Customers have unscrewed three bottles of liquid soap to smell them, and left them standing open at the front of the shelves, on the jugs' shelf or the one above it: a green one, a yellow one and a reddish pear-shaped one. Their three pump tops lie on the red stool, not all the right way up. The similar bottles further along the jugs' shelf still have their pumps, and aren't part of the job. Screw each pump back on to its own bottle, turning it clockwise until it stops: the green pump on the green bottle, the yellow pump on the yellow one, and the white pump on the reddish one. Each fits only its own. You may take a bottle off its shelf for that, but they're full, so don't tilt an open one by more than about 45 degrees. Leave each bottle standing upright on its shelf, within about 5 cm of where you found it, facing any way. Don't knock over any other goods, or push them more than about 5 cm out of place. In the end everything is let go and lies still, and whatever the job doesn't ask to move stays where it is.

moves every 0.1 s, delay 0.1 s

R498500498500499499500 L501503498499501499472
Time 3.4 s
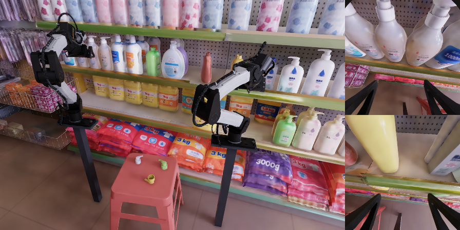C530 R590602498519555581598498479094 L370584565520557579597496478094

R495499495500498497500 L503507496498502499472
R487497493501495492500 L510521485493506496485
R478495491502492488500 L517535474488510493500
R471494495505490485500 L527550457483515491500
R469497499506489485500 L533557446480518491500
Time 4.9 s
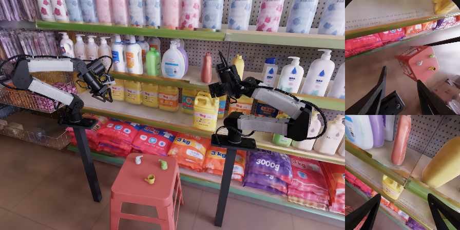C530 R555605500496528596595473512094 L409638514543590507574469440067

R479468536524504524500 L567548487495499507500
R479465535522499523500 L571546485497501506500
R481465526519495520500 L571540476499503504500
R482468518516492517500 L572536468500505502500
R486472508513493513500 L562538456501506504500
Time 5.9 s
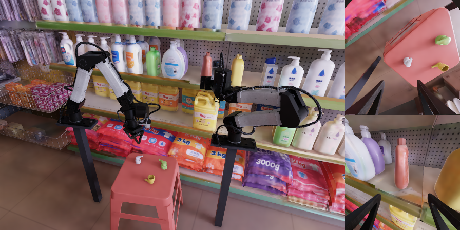C530 R547597515497503600600497503094 L449680478510599491566486426067

R497495500503498501500 L503521482506501508500
R499496500 L494515493506500508500
R500497500 L488509502505499508500
L488507506505498508500
L488506506505499507500
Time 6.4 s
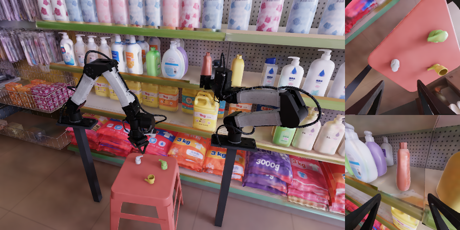C530 R546596515495500600600498505094 L454686469507599492564489424067

L488506506505499507500
L487506506505499507500
L487507506504500507500
L489506505504500506500
L492503504502500504500
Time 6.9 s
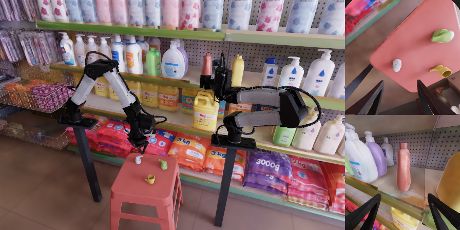C530 R546596515495500600600498505094 L453687470504600494565493424067

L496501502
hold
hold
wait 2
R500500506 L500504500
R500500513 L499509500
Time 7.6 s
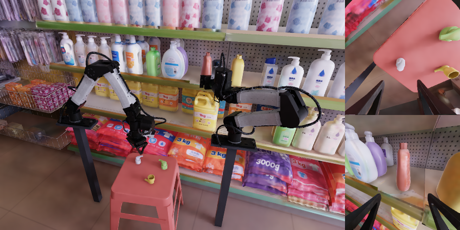C530 R546596515495500600600498505094 L451688471501600496565496424067

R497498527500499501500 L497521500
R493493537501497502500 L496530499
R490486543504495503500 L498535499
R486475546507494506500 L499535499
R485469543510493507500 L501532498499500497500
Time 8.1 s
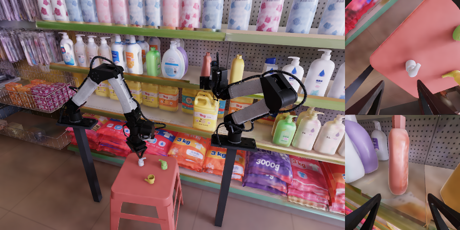C530 R548603528500509600600492501094 L449696471499600497565498424067

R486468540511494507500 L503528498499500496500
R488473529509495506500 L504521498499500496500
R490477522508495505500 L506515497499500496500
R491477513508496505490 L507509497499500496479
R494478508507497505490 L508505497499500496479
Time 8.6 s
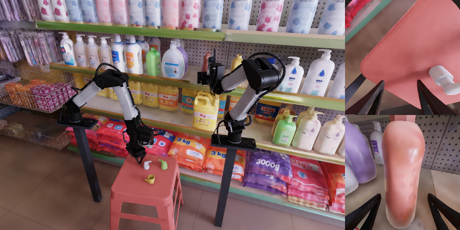C530 R546601541496506600600494504092 L447706471498600497565499424062

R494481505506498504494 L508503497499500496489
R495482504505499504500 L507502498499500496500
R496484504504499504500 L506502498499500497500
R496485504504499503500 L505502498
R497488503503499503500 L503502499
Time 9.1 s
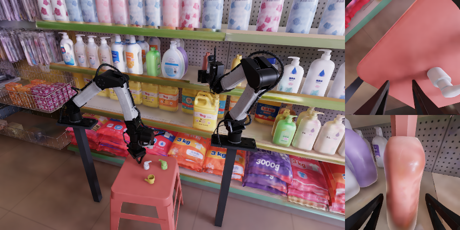C530 R545598542495503600600496505085 L449706471500600496565497424046

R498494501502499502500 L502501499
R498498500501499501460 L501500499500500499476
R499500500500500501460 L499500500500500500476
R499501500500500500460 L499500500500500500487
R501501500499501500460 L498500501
